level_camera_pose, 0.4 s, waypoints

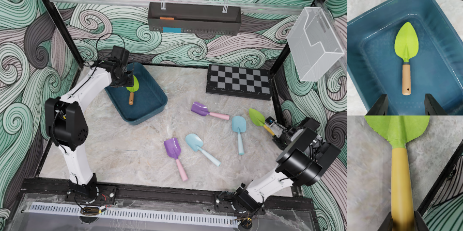R 508 870 390, 11 87 49, 75 -39 54, 24. L -222 729 604, -3 87 50, 100 -1 6, 45. Camera 893, 1 87 50, 100 -1 0
R627718347511587549575461554024 L445682401497587550600499506045

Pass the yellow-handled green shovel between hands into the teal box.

R627705346511587548575461553000 L445682401497587550600499506046
